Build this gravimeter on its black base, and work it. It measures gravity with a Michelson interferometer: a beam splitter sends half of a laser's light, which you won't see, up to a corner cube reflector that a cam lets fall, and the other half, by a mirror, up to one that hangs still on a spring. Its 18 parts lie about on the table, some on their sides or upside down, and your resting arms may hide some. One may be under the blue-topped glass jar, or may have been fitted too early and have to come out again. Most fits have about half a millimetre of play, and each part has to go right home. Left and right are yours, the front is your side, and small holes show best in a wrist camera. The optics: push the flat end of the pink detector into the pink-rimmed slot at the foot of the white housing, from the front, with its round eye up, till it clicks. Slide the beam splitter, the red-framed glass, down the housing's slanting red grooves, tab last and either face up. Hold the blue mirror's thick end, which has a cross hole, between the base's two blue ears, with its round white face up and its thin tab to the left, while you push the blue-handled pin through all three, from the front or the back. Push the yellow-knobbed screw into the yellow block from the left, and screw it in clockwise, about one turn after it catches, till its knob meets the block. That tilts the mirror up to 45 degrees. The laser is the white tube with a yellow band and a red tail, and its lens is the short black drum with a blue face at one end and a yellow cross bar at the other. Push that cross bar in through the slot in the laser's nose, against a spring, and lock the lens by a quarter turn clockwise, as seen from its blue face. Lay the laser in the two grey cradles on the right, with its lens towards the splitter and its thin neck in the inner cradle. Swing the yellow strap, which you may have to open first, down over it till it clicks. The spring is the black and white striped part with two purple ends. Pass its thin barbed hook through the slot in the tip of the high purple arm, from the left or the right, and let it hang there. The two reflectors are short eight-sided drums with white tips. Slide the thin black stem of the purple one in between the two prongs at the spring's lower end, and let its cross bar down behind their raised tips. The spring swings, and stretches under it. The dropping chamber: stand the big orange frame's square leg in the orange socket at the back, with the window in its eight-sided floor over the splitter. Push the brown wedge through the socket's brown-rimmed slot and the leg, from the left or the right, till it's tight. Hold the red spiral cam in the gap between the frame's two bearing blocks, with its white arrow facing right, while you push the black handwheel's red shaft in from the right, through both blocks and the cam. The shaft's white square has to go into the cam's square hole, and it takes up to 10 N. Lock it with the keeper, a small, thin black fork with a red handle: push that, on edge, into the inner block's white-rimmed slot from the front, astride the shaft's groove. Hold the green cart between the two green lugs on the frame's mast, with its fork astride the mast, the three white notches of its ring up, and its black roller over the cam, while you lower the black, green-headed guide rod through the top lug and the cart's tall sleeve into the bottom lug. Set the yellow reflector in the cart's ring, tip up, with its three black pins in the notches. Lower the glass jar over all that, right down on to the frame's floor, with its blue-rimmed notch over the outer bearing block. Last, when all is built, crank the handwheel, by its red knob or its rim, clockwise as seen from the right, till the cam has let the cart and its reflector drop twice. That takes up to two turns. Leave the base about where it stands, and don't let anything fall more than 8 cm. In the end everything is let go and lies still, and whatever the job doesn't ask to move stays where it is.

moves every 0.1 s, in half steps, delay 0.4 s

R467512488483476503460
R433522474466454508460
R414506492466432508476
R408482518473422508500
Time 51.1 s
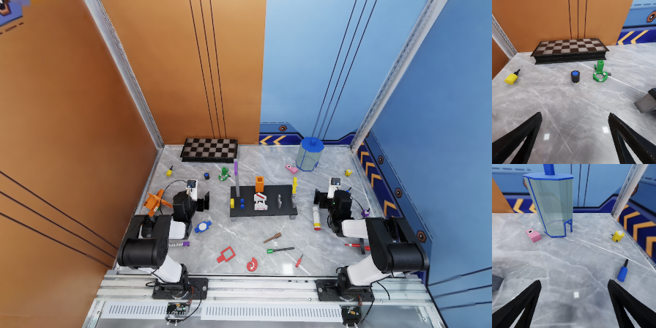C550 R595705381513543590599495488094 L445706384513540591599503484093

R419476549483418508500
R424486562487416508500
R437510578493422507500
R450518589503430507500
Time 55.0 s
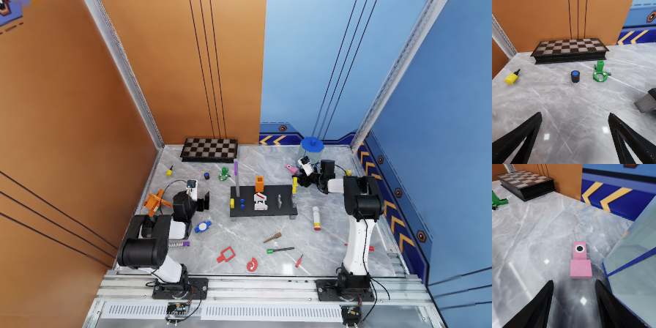C550 R568720418445551566577501564058 L445706384513540591599503484093

R499504519500506500500
R499502519501506498500
R504500515501506498500
R505498511500506500500
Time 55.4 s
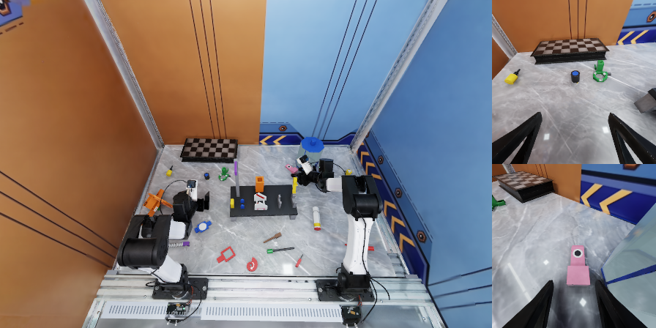C550 R567720420445550567577500564058 L445706384513540591599503484093

R506498509500506500500
R508498510500506500500
R507498507500506500500
R507498507500506500500
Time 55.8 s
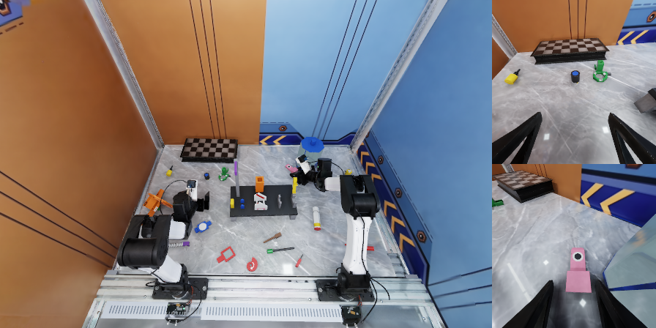C550 R566721422445550567577500564058 L445706384513540591599503484093

R507500507500506500500
R507500507
R506498506
R505498503
R503498502
hold
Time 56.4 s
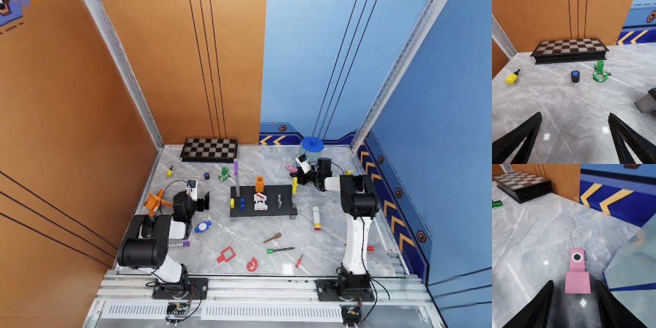C550 R566721422445550567578501563058 L445706384513540591599503484093

hold
hold
R500498500501500498460
R500498500503500499460
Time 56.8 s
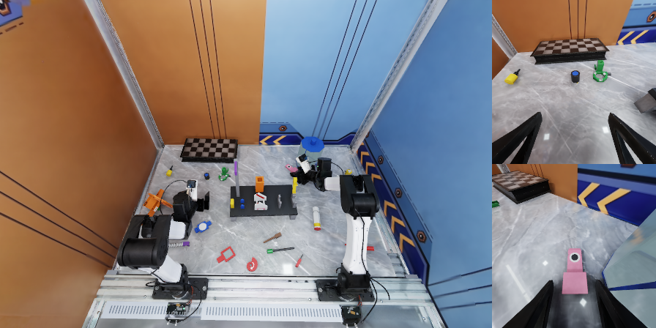C550 R567721423447551568579500562058 L445706384513540591599503484093

R498500499500500500461
R499500497500498500472
R498502496499498502472
R498502496499498502472
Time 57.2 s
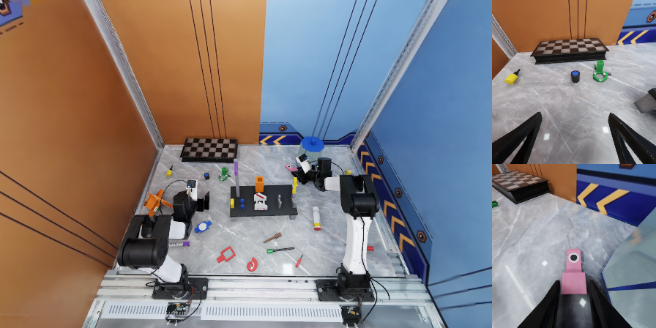C550 R567720423447550568579500561035 L445706384513540591599503484093

R498502496
R498502496
R498502496
R496502495
R496502495
R496502495
R498502496
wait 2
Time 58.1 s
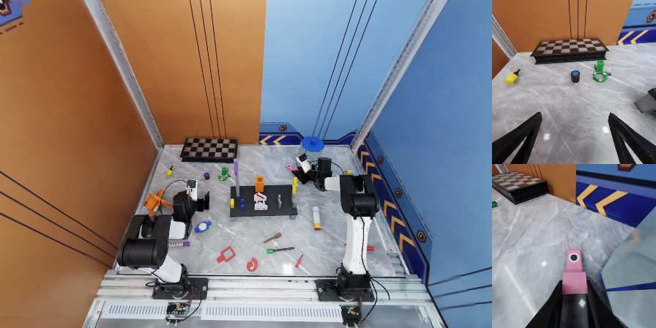C550 R567720423447550569579499561030 L445706384513540591599503484093

hold
R501504498
hold
hold
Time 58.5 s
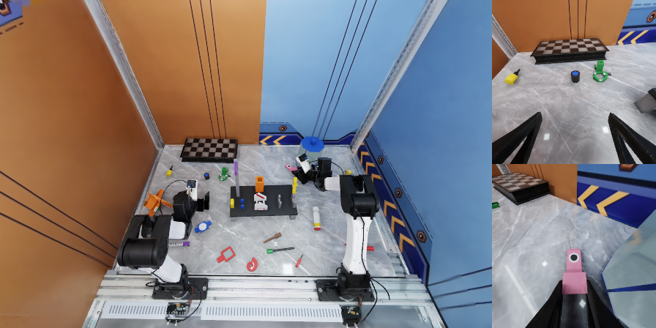C550 R567720423447550568579500562030 L445706384513540591599503484093

hold
R499474497
R500446500
R501430488488506504490
R502414479478512507490
R502386472475520512490
R501370469475526512490
R492350458479530510490
R481342449483532508490
R467342434491532503490
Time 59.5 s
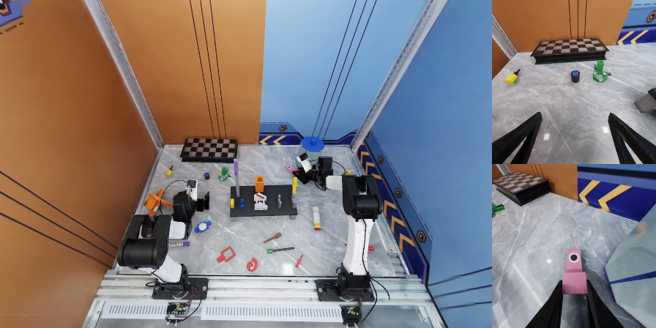C550 R567717420447555565580508560030 L445706384513540591599503484093

R460350423496532499490
R453372408501532496490
R451392402503532492490
R448408398508532491490
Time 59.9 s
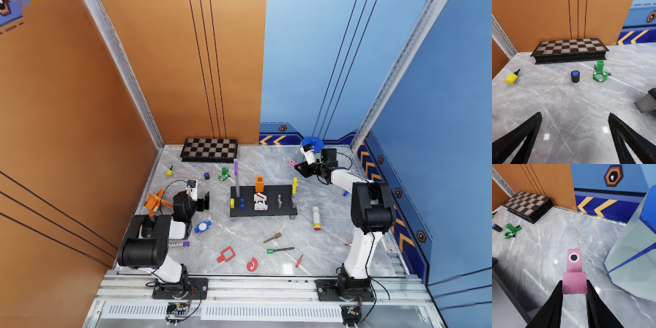C550 R564696414451558565585517549030 L445706384513540591599503484093

R448416398516532491490
R449426393522534493490
R451432394528534495490
R455448392530536498490
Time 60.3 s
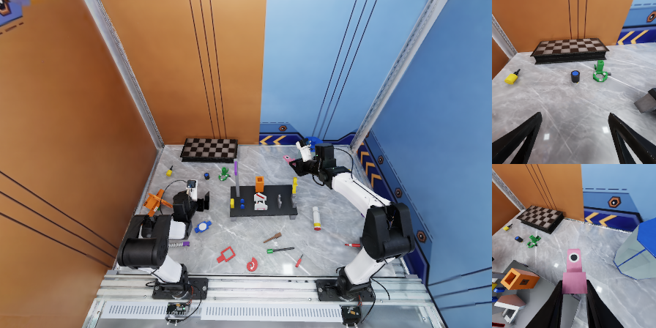C550 R552676399457557570589515542030 L445706384513540591599503484093

R458456394533538505490
R461478394529542510490
R465492394526544515490
R474520398520546516490
